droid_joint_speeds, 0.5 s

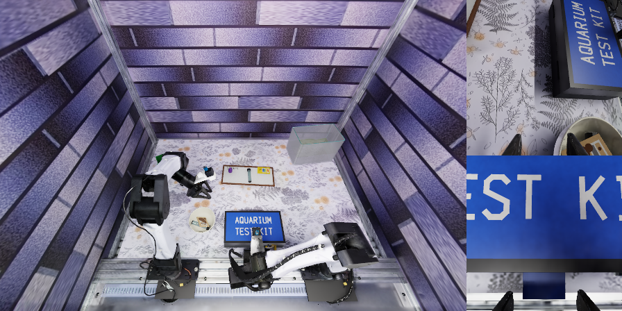R joints 99 100 61 -56 32 100, 48 -22 54, 53 -1 -85, 0 -100 1, 52. L joints -1 106 75 -78 49 92, 275 176 125, -21 -74 -64, -96 2 29, 39. Camera -143 68 886, 65 0 -76, 0 -100 0

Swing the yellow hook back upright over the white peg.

[0.19, -0.83, -0.43, -0.21, 0.04, 0.14, 0.66, 0.00, 0.00, 0.00, 0.00, 0.00, 0.00, 0.57]
